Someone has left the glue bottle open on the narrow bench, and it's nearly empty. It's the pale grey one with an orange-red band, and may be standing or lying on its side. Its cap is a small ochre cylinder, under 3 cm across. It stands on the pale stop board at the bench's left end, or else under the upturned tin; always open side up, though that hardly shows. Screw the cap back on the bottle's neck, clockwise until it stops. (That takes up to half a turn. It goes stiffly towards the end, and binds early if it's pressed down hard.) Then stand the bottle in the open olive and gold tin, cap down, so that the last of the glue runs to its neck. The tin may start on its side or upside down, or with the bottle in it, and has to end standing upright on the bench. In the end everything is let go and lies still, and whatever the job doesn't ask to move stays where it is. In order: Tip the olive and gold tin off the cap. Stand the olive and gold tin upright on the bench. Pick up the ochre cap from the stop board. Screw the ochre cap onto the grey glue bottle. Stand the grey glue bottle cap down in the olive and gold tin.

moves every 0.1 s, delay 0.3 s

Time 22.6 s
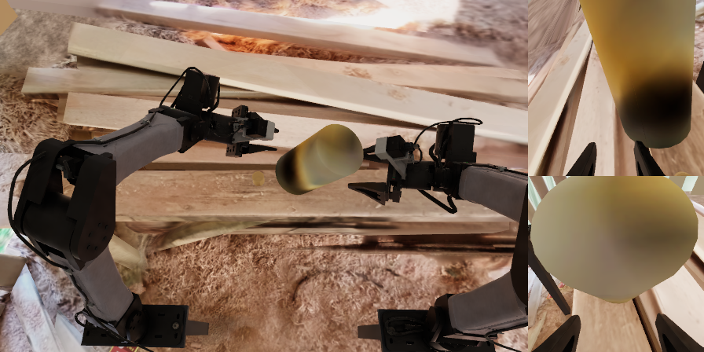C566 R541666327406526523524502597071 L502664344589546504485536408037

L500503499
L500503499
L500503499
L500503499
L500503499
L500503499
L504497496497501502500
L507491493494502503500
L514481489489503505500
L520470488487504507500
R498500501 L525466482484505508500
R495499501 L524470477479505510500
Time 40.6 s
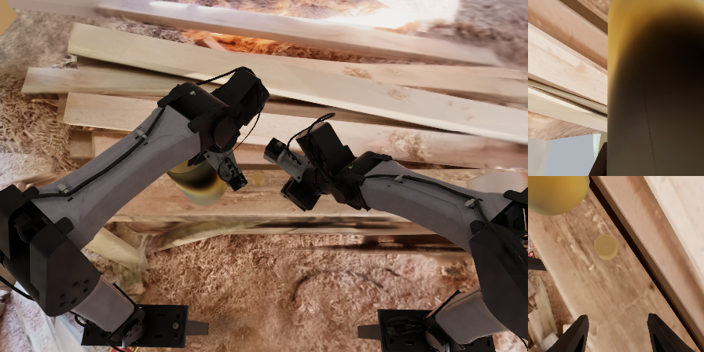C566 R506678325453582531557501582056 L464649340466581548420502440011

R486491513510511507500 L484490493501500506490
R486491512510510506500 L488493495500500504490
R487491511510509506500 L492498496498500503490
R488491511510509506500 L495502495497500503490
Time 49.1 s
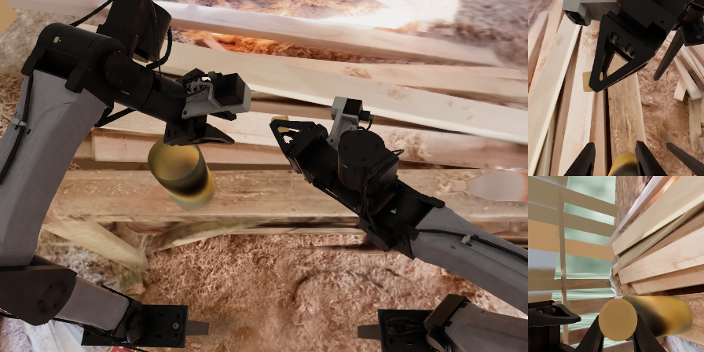C566 R503626330435516574521598496027 L487618323571571503493511401039

R518470498500506523490 L526475504489502478500
R517473498500506520490 L523476503491503481500
R517476498501505518490 L521478501492504483500
R517478497501505516490 L520480502493504484500
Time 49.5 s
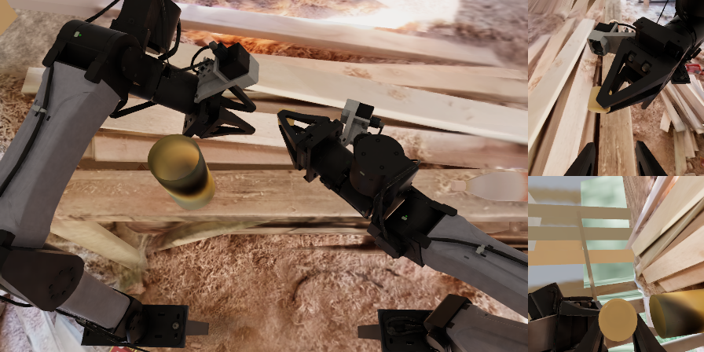C566 R506618329436506576496599489027 L495614326583555495497496400039

R517479497502505515490 L518482501494504485500
R516481498502504512490 L515484499496504488500
R515483498502504511490 L514486498496505489500
R515483498503504510490 L514489498495505490500
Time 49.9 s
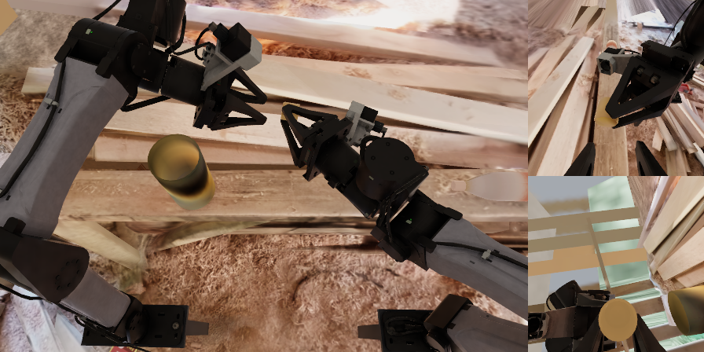C566 R507615328436501577485598486027 L499611327588546492497490401039

R515483497503504511490 L514489499495505489500
R515483497503504511490 L514487498496505489500
R515485498503504509490 L511488497498504491500
R514486498504504507490 L509492496498504493500
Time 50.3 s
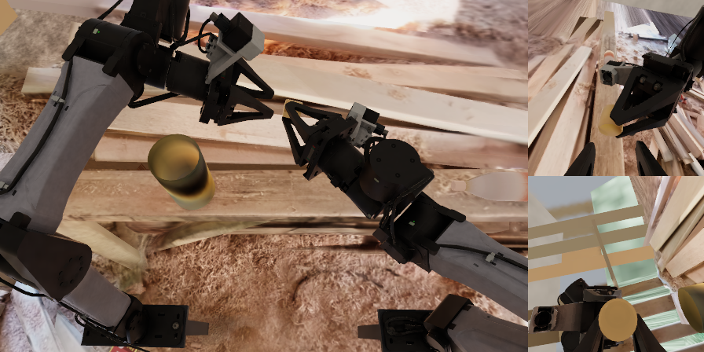C566 R508613328437498578477596484027 L502609328591539489495484401039

R513488499504504505490 L507496496499504494500
R513489499504504504490 L505497495499504495500
R512489499504504504490 L505498495499504496500
R512489499505504503490 L504500495499504496500
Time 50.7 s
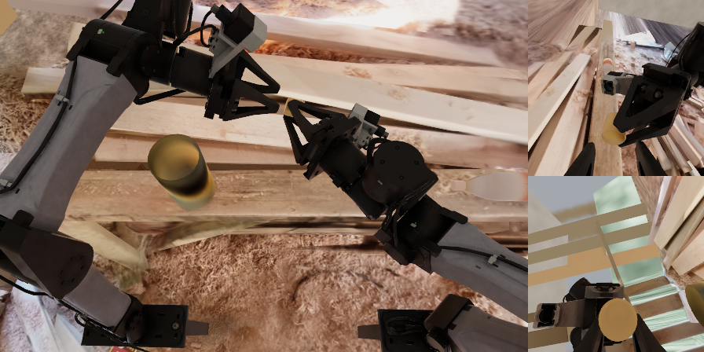C566 R508611328437496578473595483027 L504607329593535489494483402039

R511490499504503503490 L504501496499503497500
R507494500503502502490 L502502497499502498500
R503497500
R501501500
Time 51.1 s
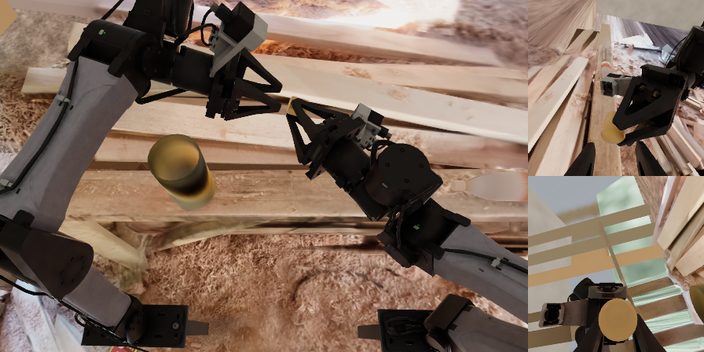C566 R510609327439493579470594486027 L505606328594532486491483402039

hold
R499502500
hold
hold
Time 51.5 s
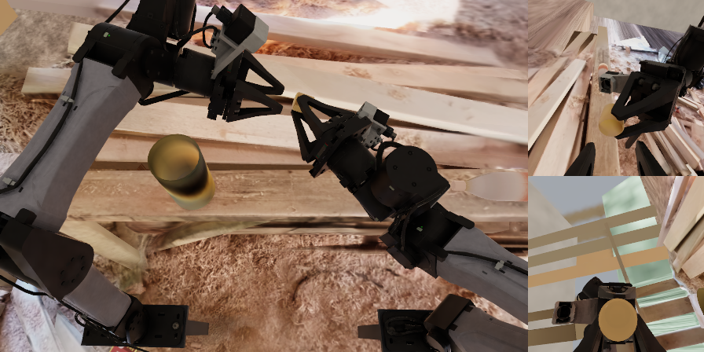C566 R511609327440491580468594487027 L505606328594531485490483402039

hold
L508502500500500500507
L515505499500500500507
L516505500
L515503502
L511501505503497500500
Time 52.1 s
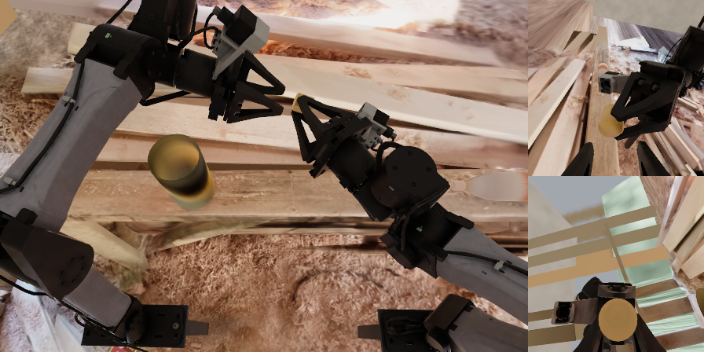C566 R512609327440491580468594487026 L507607327594531484489482402046

L511502505503497501500
R497500499 L511503503503497501500
R496500497 L511503501502498502500
R496500498 L507501502502498501500
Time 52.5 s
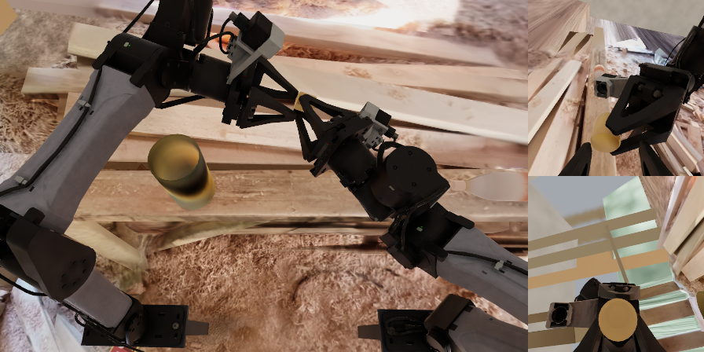C566 R513609328443491581468594488026 L511609327594529483488481403046

R497500498 L506499504503497501500
R498500499 L508500503503497501500
L506501504503497501500
L504500505503497501500
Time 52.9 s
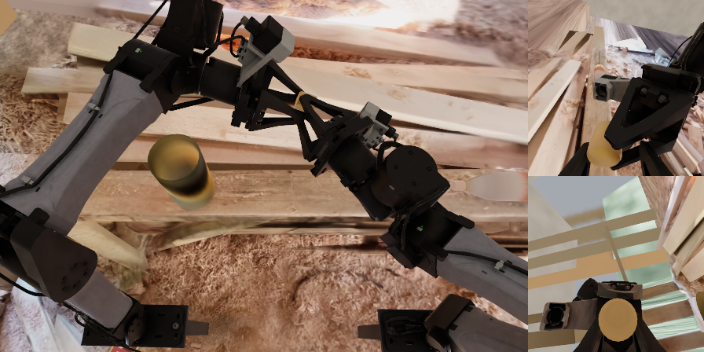C566 R512609328442491581469594488026 L513610326594530482488481403046

L501499506503497501500
L500499506503497501493
L500499505503497501493
L500499505503497501486
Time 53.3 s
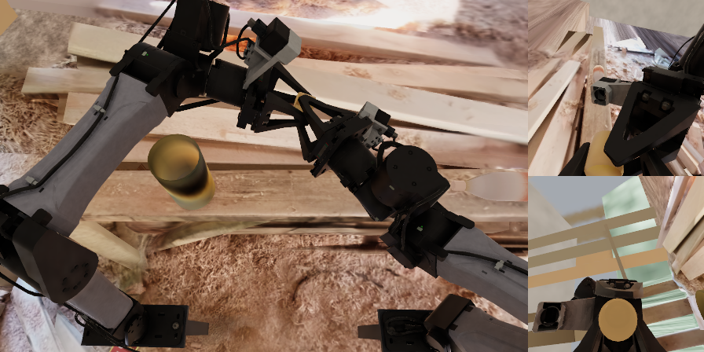C566 R512609328441491580469594488026 L515610326594530482488481403046

L499499505502497501486
L499499505502497501486
L500499505502497501493
L500499504502498501493
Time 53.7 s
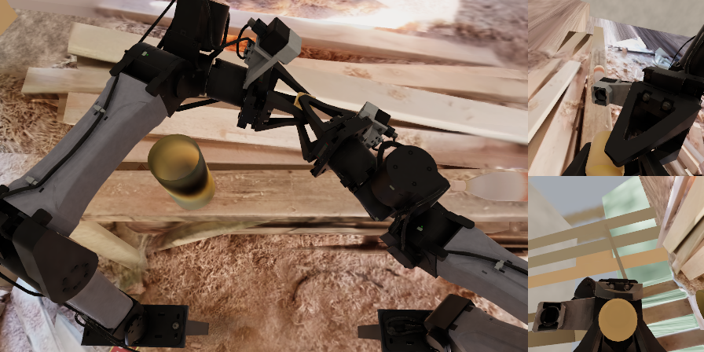C566 R512609328441491580469594488027 L515610326594530482488481403042

L500499504502498501493
L500498504
L500499504
L499499504
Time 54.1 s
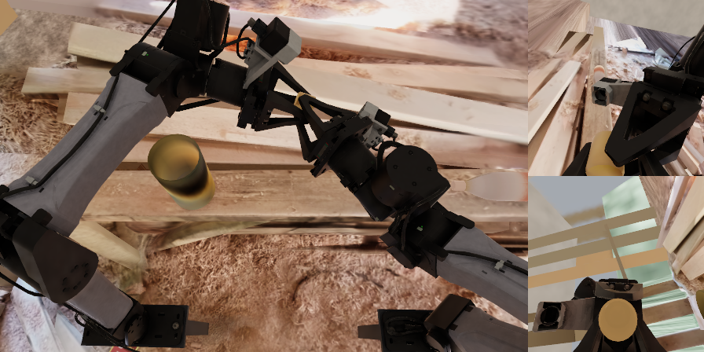C566 R512609328441491580468594488027 L516610326594530483488481403041

L500499503
L500498503
L500499503
L500499503
L499499503
L499499503
L499499503
L499499502
L500500502
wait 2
L499500502501499500514
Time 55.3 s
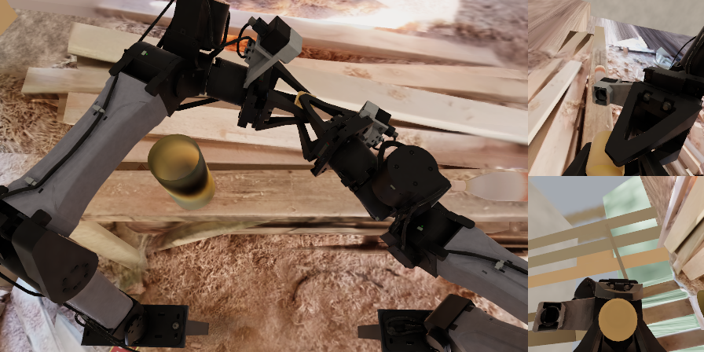C566 R512608328441490580468594488027 L516610326594530483488482402041

L499500502501499500505
L497499499
R499500498 L494496494498504497495
R497499497 L493496494498504497500
R497499497 L493496494498504497500
